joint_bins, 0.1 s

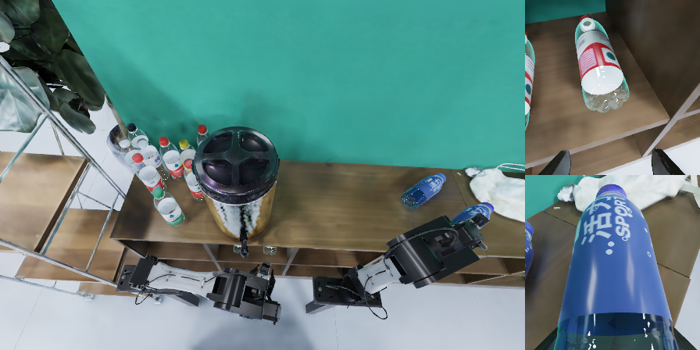R joints -65 90 29 34 -7 -4, 191 -669 381, 48 -75 -45, -84 -55 1, 68. L joints -99 165 69 20 -63 -73, 95 -52 83, 86 -24 -45, -28 -96 -2, 59. Camera -130 -30 1155, 54 1 -84, 5 -100 2

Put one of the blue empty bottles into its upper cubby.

117 128 127 128 120 123 180 128 128 128 128 128 128 165
